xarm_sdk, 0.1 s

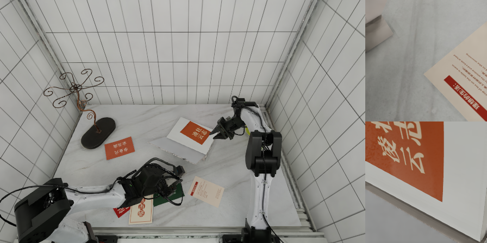R 452 -203 95, 3 68 -74, -52 -62 -59, 24. L 225 -37 92, 42 -71 -56, -90 -41 -15, 9. Camera -116 -53 876, 65 0 -76, 0 -100 0
right.set_servo_cartesian([452.0, -202.8, 94.7, -141.5, 19.6, -25.4])
right.set_gripper_position(221)
left.set_servo_cartesian([224.8, -36.5, 91.9, -165.1, -54.5, -77.5])
left.set_gripper_position(83)

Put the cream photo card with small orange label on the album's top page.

right.set_servo_cartesian([458.1, -207.0, 89.0, -142.4, 17.9, -25.6])
right.set_gripper_position(229)
left.set_gripper_position(84)
